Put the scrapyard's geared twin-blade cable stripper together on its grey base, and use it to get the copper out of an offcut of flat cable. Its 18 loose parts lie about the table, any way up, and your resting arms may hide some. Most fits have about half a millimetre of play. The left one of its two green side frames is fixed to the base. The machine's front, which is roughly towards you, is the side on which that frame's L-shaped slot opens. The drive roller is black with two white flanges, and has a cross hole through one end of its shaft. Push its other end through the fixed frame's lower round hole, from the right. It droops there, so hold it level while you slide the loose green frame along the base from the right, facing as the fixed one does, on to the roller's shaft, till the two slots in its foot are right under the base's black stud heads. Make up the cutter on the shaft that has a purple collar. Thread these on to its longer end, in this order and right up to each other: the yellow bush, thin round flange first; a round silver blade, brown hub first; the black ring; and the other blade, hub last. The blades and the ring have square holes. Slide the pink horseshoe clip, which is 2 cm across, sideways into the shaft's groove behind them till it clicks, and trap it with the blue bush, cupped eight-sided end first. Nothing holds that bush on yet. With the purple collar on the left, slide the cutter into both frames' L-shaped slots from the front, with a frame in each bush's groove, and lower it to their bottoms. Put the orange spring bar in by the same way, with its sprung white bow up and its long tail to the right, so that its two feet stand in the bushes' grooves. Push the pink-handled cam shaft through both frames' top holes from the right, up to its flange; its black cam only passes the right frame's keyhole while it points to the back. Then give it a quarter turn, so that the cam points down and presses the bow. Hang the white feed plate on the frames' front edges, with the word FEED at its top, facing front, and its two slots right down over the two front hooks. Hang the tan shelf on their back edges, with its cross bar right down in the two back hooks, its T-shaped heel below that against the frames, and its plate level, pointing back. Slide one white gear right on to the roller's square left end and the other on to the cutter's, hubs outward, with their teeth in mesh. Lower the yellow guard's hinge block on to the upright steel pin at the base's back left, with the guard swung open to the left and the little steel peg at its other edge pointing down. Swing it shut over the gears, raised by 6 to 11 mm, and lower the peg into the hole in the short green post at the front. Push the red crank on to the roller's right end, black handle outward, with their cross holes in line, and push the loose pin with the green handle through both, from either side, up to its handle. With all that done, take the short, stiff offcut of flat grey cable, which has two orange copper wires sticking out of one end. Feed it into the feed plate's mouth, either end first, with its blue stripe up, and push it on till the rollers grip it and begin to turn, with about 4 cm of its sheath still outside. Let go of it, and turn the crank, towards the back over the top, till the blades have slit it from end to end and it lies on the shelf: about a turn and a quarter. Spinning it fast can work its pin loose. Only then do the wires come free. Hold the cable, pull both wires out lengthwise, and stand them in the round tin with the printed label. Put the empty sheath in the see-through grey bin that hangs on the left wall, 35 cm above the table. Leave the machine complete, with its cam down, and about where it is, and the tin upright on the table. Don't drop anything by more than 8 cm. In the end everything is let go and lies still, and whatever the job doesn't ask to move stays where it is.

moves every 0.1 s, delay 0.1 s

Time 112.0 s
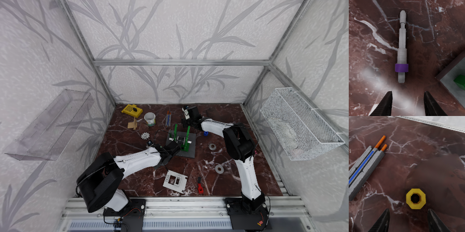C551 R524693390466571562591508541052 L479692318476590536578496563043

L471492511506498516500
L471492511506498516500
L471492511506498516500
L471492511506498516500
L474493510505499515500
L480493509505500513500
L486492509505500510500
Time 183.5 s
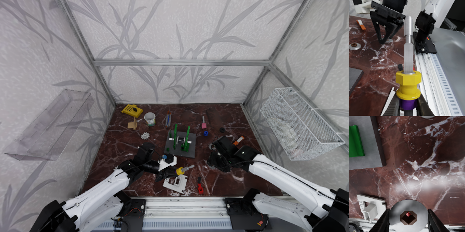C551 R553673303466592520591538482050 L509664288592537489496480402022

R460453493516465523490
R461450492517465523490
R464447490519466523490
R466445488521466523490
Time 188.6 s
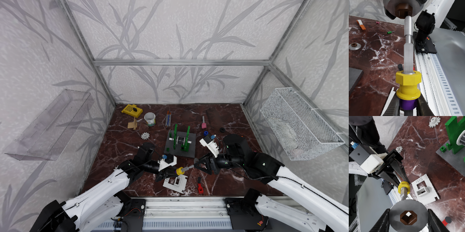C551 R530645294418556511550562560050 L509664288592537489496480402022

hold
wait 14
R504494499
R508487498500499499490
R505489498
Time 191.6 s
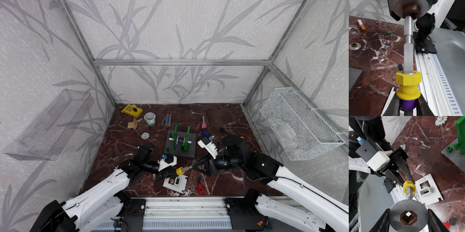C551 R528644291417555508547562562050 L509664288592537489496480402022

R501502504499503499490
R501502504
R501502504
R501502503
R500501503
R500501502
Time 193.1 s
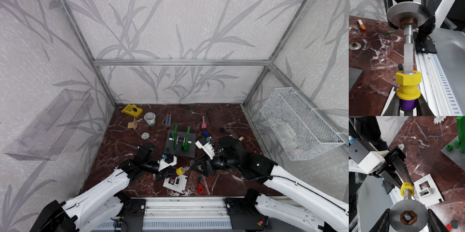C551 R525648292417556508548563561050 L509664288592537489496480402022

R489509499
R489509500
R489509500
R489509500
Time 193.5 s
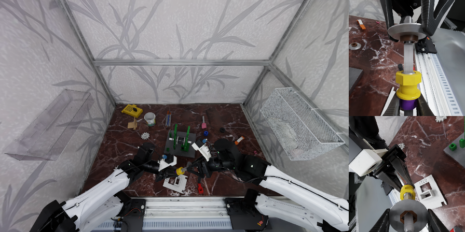C551 R522651291417556508548563561050 L509664288592537489496480402022

R488509499
R487510498 L502498501
R486508498 L503495501
R485506497 L504492502503501497490
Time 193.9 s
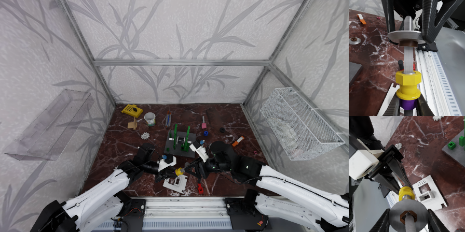C551 R520654292419558510552562559050 L508666288591540490500477403022

R485505495500497502490 L505490502504502496490
R485504495500497503490 L506488501504502495490
R484502494501496504490 L507486501504503495490
R483501493501495504490 L507484501505504494490
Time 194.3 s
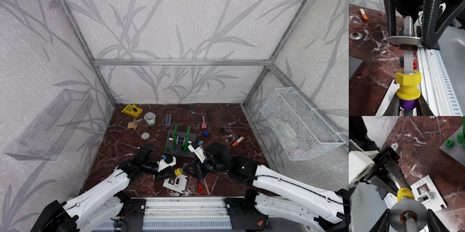C551 R519657292420559512554561557050 L507668288590543491502475403022

R483499493501495504490 L508482501506504493490
R484497493502495505490 L509480502506504492490
R485495493502495505490 L510479502507504492490
R486494494502495505490 L511477503507505491490
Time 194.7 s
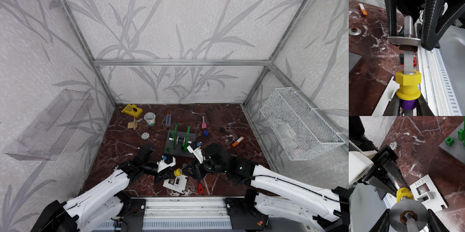C551 R519658292421560512555561557050 L506670288589544491503473404022

R486493494502494505490 L511476503508505491490
R486494494502494505490 L511476503508505491490
R486493494502494505490 L511476503508504491490
R486493494502494505490 L511476503508504491490
R486493494502494505490 L511476503508505491490
R486493494502494505490 L511476503508505491490
R486493494502494505490 L511476503508505491490
R486493494502494505490 L511476503508505491490
R486493494502494505490 L511476503508505491490
R486493494502494505490 L511476503508505491490
R490490494502494505490 L512476503508505491490
R494487495502494505490 L512476503508505491490
R497484495502494505490 L512476503508505491490
R500481495502494505490 L512476503508505491490
R503479496502494505490 L511477503507504491490
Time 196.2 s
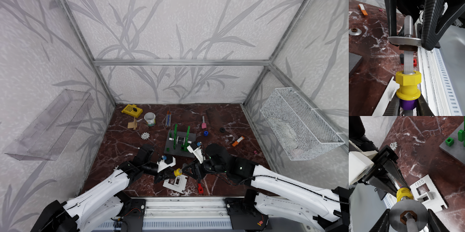C551 R519658292420559511554562557050 L507669288590543491502475403022

R505479496502495504490 L509479502505504492490
R503483496502495503490 L506484502503503494490
R502489496501496501490 L503490501501502497490
R501497498499500499490
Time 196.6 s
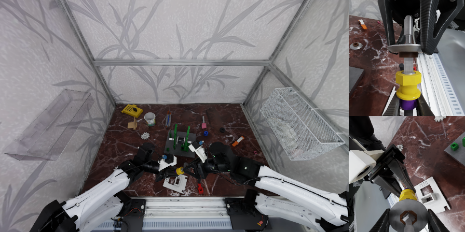C551 R519653291417555510549563560050 L510663289593537490496482402022

R499501498498504499490 L498502500
R500502498496505497490 L498502500
R501502499494505495490 L498503500
R502502500496501495490 L498504501498498502490
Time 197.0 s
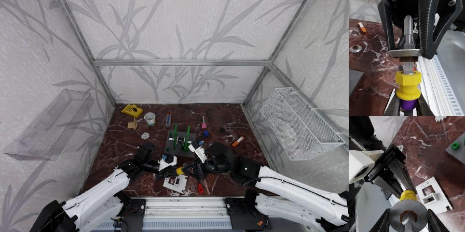C551 R519653291418556510551565557050 L510663288593536489495482402022

R503502499498497496490 L498504501498498502490
R503502499501495498490 L498505501497498503490
R503502498502493499490 L497505500497498503490
R503501499503492500490 L497506501497498503490
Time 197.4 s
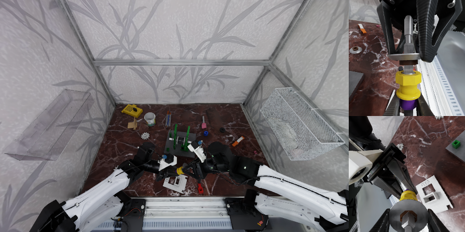C551 R518653291418556509550564558050 L510662288593535489495482402022

R503502499504491500490 L497506501497498503490
R502502498507492502490 L496506500497498503490
R502501497508492503490 L496506499497499503490
R502501496506495503490 L496507498496499503490
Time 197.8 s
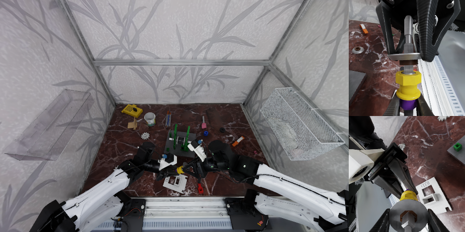C551 R518653292416554508547563562050 L510662290593536491497483401022

R502500496504499502490 L496506497496500502490
R502500496501500499490 L497505497496500502490
R503500497498501496490 L497505497496500502490
R502500497498500496490 L497505496496500502490
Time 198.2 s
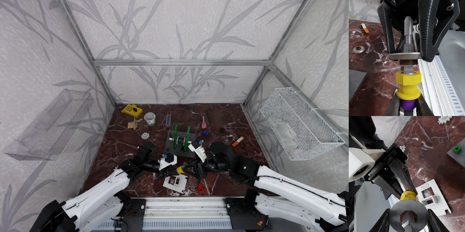C551 R519653292416553509547563562050 L510662290593536491497483401021

R502500497498500496490 L496505497496500502490
R502501497499500497490 L496506497496500502490
R502501497 L496506497496500502490
R502501497 L496506497496500502490
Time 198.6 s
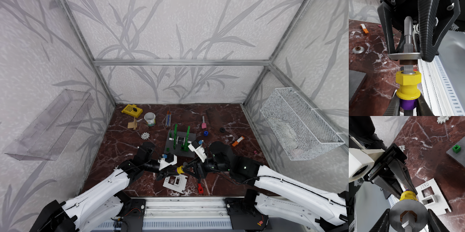C551 R519653292416554509548563561050 L510662289593536491497483402022

R502501497 L497506497496500502490
R502501497 L497506496496500502490
R502501498 L497506497496500502490
R502501498 L496506498496500503490
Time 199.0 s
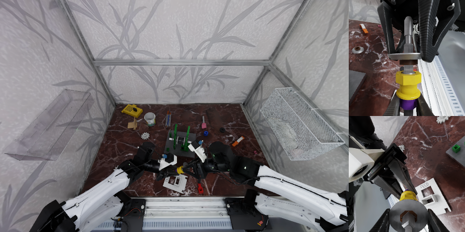C551 R519653291417555510548563561050 L510662289593535490496483402022

R502502498 L496507498496499503490
R502502499 L496507498496499503490
R502502499 L496507498496499503490
R502502499 L496507498496499503490
R499505498 L496507498496499503490
R496507498 L496507497496499503490
R494509498 L497507497497500503490
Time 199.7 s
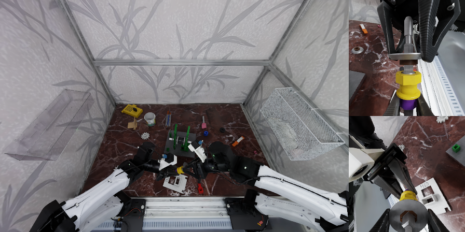C551 R518653291417556509549562561050 L510662289593536490496482402022

R493509498 L498505498
R492507499 L499503499
R491508499
R489508500
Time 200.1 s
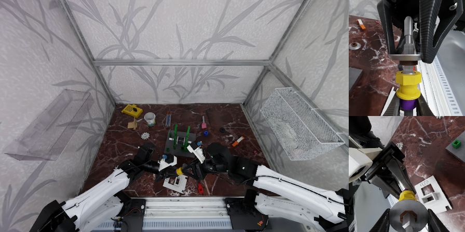C551 R518655291419557509551563559050 L509664288592538489497479402022

R489508499502498502490 L500500502
R490507499502498502490 L501498502
R490505499502497502490 L502497502
R491504498503497502490 L503496502
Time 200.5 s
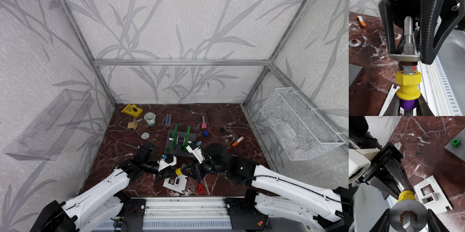C551 R517656291419558510552563558050 L508665288591539489498478402022

R491503498503497503490 L503495502502500497490
R491503498503497503490 L503495502502500497490
R492503498503496503490 L503495502502501497490
R492502498503496503490 L503495502502501497490
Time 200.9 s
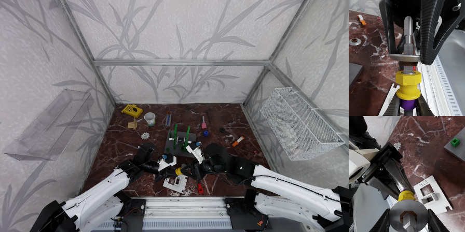C551 R517656291419558510552563557050 L508665288591540489498478403022

R492502498503496503490 L503495502502501497490
R492502498503496503490 L503495501502501497490
R492502498503496503490 L503494501502501497490
R492502497503496503490 L503494501502501497490
R492502497503496503490 L503494501502501497490
R492502498503496503490 L504494501503501497490
R492502497502496502490 L504494501503501497490
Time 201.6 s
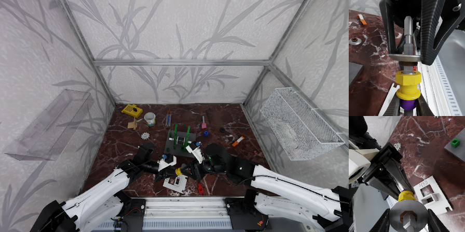C551 R517656291419558510552563558050 L508665288591540490499477403022

R492501497502496502490 L504494501503501497490
R498497498503496502490 L504493501503501497490
R503491499503496502490 L504493501503501496490
R502492498503496502490 L504493501503501496490
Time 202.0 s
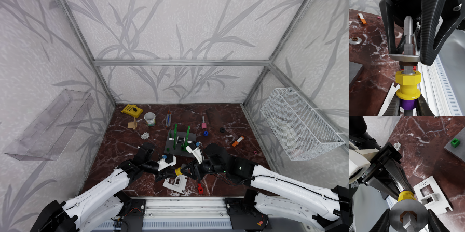C551 R517657291419558510552563558050 L508665289591540490499478403022

R502492498502496502490 L504493501502501497490
R499497498500501502490 L503495500
R496499498499505501490 L502496500
R496500499499506501490 L502496500
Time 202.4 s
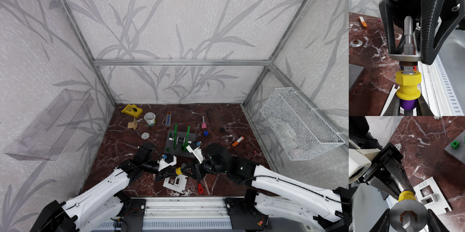C551 R517656291419557512552562558050 L509665289592539490498479402022

R497500499496506499490 L502496500
R497500498492505497490 L502496500
R498499498494500498490 L503495501
R498499499496495498490 L503495503502500498490
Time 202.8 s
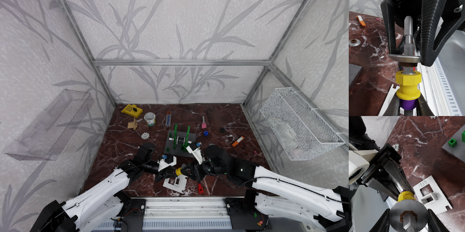C551 R517656290421560512556562555050 L508665288592539488497477403022

R498500499499492501490 L503496503503500498490
R498500499502490503490 L503496504503500498490
R497499497505488505490 L503496503504500498490
R497499497507487506490 L502496503503500498490
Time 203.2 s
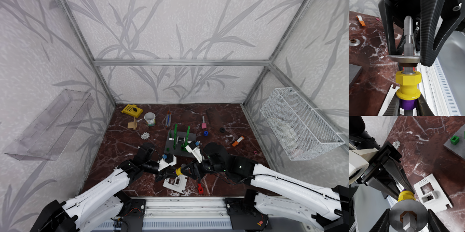C551 R517656291420560508553563557050 L509665288592538489498477403022

R496499497510487508490 L502497502
R496499497512488510490 L502497501
R496498497509494508490 L502496500
R496498497507500506490 L502496499
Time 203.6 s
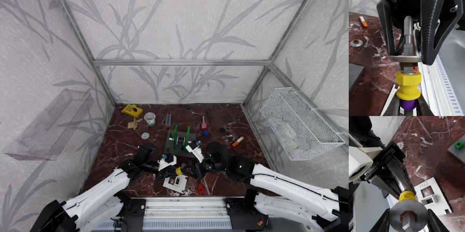C551 R517656292416554508546563562050 L509665289592539491499480402022

R496498496502501501490 L502495498
R497498496498502497490 L502495498
R497499497497501497490 L502496499
R497499497498500498490 L502496499
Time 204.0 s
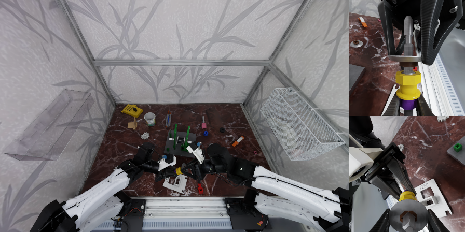C551 R517656291418556510549562561050 L509665289592539490498480402022

R497499498 L502496499
R497499497 L502496499
R497499497 L502496499
R497499497 L502496500
R497499497 L502496500
R497499497 L502496499
R497499497 L502496499
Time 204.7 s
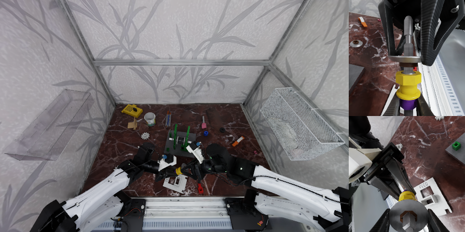C551 R517656291418556510550562560050 L509665289592539490498480402022

R497499498 L502496499
R497499497 L502496500
R497499497 L502496500
R497498497 L502496500
R495501497 L502496500
R493503497 L502496500
R492503497 L502496500
R493502497 L502495500
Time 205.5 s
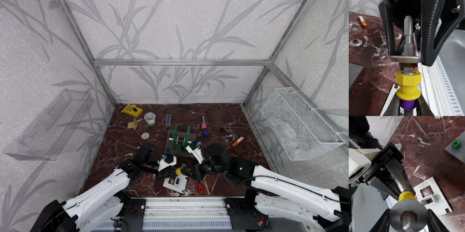C551 R517657291419557510551563559050 L508666288591540490498478402022

R493500498501498502490 L503493501502501497490
R494499498501497502490 L503492501502501497490
R494499498502497502490 L503492501502501497490
R494499498502497502490 L503492502502501497490
R494499498502497502490 L503492502502501497490
R494499498502497502490 L504492502502501497490
R494499498502497502490 L504492502502501497490
R494498498502497502490 L504491502502501497490
R494498498502497502490 L503491502502501497490
R494498498502497502490 L503491502502501497490
R494498498502497502490 L503491502502501497490
R494498498502497502490 L504491502502501497490
R492501498501497504490 L504491502502501497490
R491503498501497505490 L504491502502501497490
R491503498501497506490 L504491502503501497490
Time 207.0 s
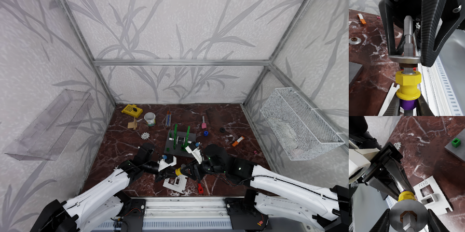C551 R516658291419557510552563558050 L508666288591540490499477403022

R490505498501497507490 L504490502503501496490
R489506498501496508490 L505489502504501496490
R489505498501496507490 L505487502504502495490
R490501498502496506490 L506485502505502494490
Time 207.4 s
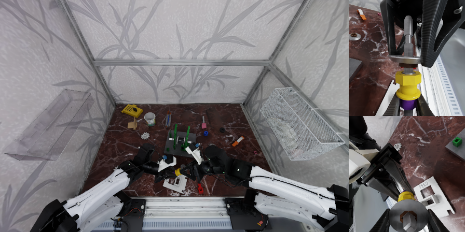C551 R516660291417555510550565557050 L507668288590543490501475403022

R491497498502496506490 L507483503505502493490
R492497498503496506490 L507482503506503493490
R492497498503496505490 L508481503506503493490
R492497498503495505490 L508481503506503492490
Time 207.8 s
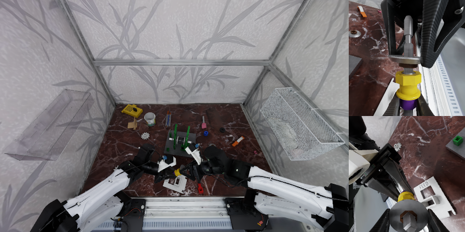C551 R516661291417555510550565556050 L507669288590543490502475403022

R492497498503495505490 L508480503506503492490
R492497497503495505490 L508480503506503492490
R492497497503495505490 L508480503506503492490
R492497497503495505490 L508480502506503492490
R492497497503495505490 L508480503506503492490
R492497497503495505490 L508480503506503492490
R492497497503495505490 L508480503506503492490
R492497497503495505490 L508480503506503492490
R495495498503495505490 L508480503506503492490
R498492498503495505490 L508480503506503492490
R501490499503495505490 L508480503506503492490
R503488499503495505490 L508481502506503492490
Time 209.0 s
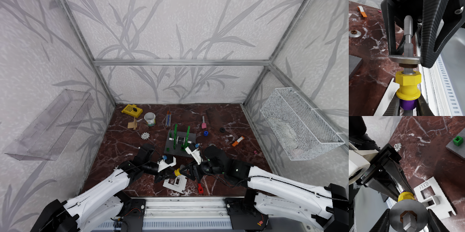C551 R516660291417554510550566557050 L507668288590543490501475403022

R502490498502496504490 L508482502505503493490
R501493498502497503490 L506485501505503494490
R498498499500500502490 L505487501504502496490
R496500499500503502490 L504488502504502496490
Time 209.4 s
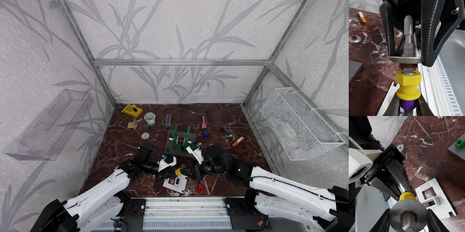C551 R516658291415553509547566558050 L508667288591540490499477403022

R496501499497504500490 L504489502504502497490
R498502501495506497490 L502491503503501498490
R500501502496502498490 L502492504504500498490
R500501502498498499490 L502492504504500498490
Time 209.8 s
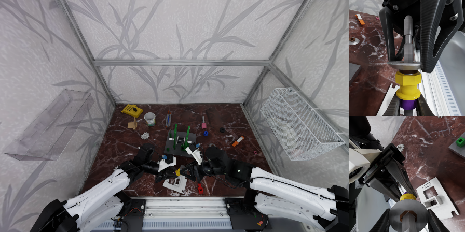C551 R515658290417554510550566556050 L508666288591539488498476403022

R500500501501495501490 L502491504504500498490
R500500501502493502490 L503491504504500498490
R500500501504493503490 L503492504504500498490
R500500501504492504490 L502491504505500498490
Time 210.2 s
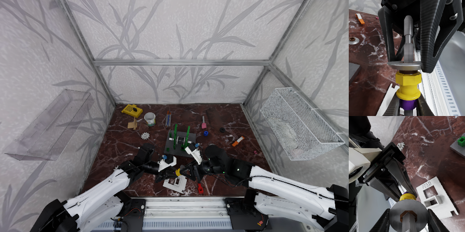C551 R515658290416554507547566559050 L509666288592539489498476403022

R499499501506493505490 L502492504505500498490
R499500500508493507490 L502492503505501498490
R498499500507497506490 L502492502504501498490
R498498500505500505490 L502491501504502497490
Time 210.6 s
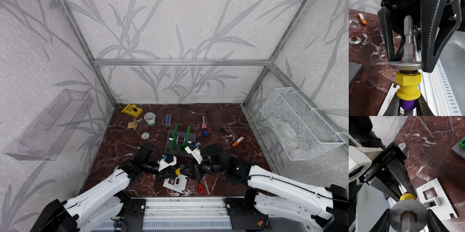C551 R515659291414551507544566561050 L508666289591540490500477403022

R499498499502501502490 L503490501504502497490
R499498499500501500490 L503490501504502497490
R499498499 L503490501503502497490
R499498499 L503490501504502497490
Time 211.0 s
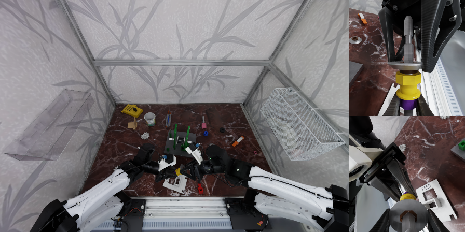C551 R515659291414551508545566560050 L508666289591540490500477403021

R499498499 L503490501504502497490
R499498499 L503490501504502497490
R499498499 L503490501504502497490
R499498499 L503490501504502497490
R499498499 L503490501504502497490
R499498499 L503490501503502497490
R499498499 L503490501503502497490
R499498499 L503490501504502497490
R499498499 L503490501504502497490
R499498499 L503490501504502497490
R499498499 L503490501504502497490
R501500501499500499522 L502491501503502497490
R502502503499500498522 L502491501503502497490
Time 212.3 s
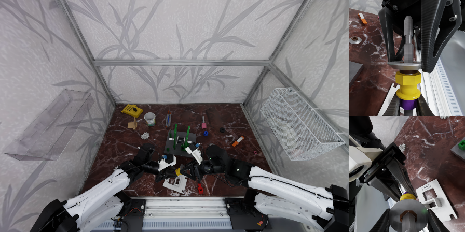C551 R515659291415552507545566560063 L509664288592537489497478402022

R503503504499501498515 L502493501503501498490
R503499505 L498503501
R503499505 L498504501
R503499505 L498504501
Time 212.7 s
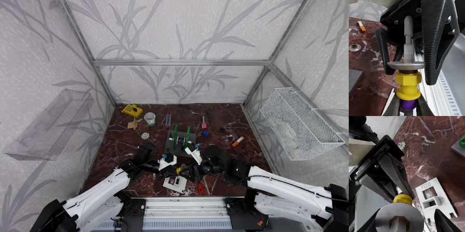C551 R515660290415553506546566560071 L510663288593536488496479402022

R503499505 L498504501
R503499505 L498504501
R503499505 L498504501
R502499503 L498504501
R502499503 L498504501
R501499503 L498504501
R502500503 L498504501
R502500503 L498505501
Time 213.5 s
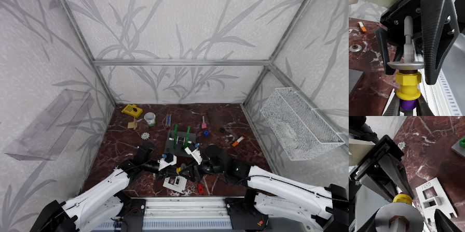C551 R515659291415553506545566560071 L510662289593536489496480402022

R502500503 L498505500
R502500503 L498505500
R502500503 L498505500
R502501503 L498505500
R502501503 L498506500
R512492504 L498505500
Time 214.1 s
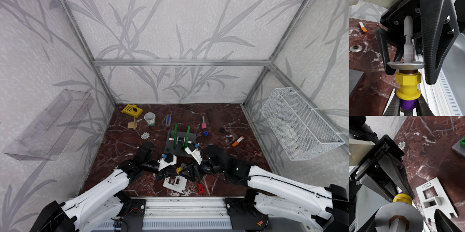C551 R515659291415553506545566560071 L510662289593536489496480402022

R522483506 L498505500
R530475506 L498505500
R534471505 L498506499
R534473504 L498506498498500502490
